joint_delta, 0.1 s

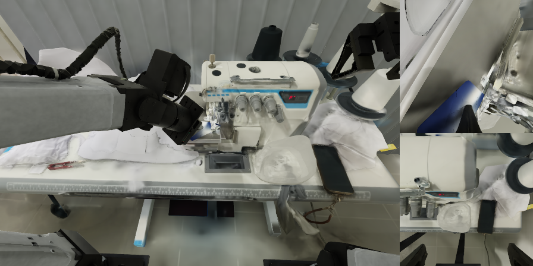R joints -12 77 99 -84 -6 -11, 274 -269 307, 47 1 -88, 1 -100 -1, 93. L joints -29 82 52 -19 8 -75, 320 21 124, 49 -44 -75, 49 -57 66, 0. Camera -9 4 468, 66 3 -75, 3 -100 -2

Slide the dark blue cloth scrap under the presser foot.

L500473502507501498500
